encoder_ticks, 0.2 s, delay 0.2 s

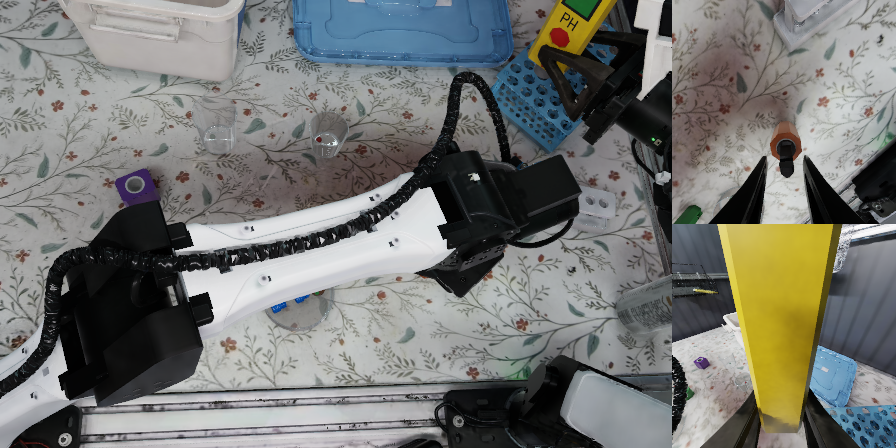R joints -24 71 37 19 -66 -12, 351 -291 250, 74 66 -11, 66 -75 -3, 35. L joints -71 140 129 -65 -6 -22, 190 -197 80, 19 -22 -96, -74 -67 0, 36. Camera -1 3 694, 34 -12 -93, -4 -99 11
1773,2858,2470,2265,1302,1909,35,1238,3641,3521,1313,1979,1795,36

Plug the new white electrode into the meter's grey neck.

1773,2858,2470,2265,1302,1909,0,1223,3537,3448,1275,1931,1689,36
